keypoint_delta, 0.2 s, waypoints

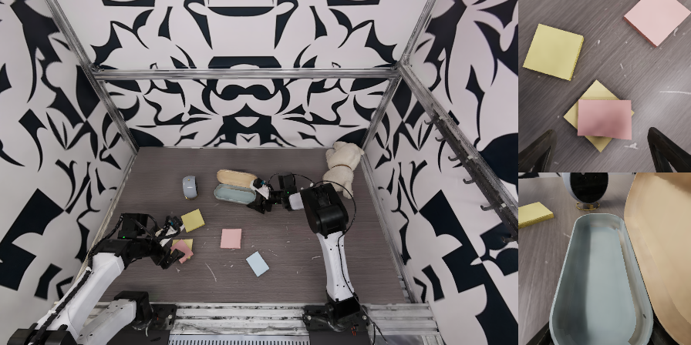R -35 889 566, -89 40 21, 24 1 97, 74. L -303 822 327, 37 85 38, 70 1 -71, 89. Camera 901, 0 78 62, 100 0 0

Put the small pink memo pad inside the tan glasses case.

R500499500509499539490497461 L502511499511493494512496506
